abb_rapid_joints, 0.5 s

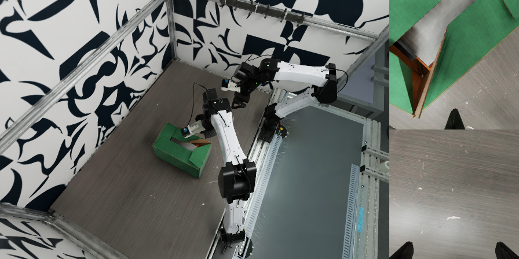R joints 9 59 54 -64 0 -2, 218 -268 160, 34 6 -94, 18 -98 0, 84. L joints -54 116 116 -79 -12 -101, 283 -16 183, 27 -3 -96, 73 -64 22, 0. Camera 127 384 944, 22 -45 -87, -90 -44 0
T_ROB_R: MoveAbsJ [8.6,59.5,54.0,-64.4,-0.3,-1.5], vmax, fine, tool0;
T_ROB_R: g_MoveTo 84.2;
T_ROB_L: MoveAbsJ [-53.5,116.0,115.9,-78.8,-11.7,-101.4], vmax, fine, tool0;
T_ROB_L: g_MoveTo 0.0;

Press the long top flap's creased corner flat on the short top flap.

T_ROB_L: MoveAbsJ [-53.4,115.5,114.6,-79.1,-12.4,-101.1], vmax, fine, tool0;
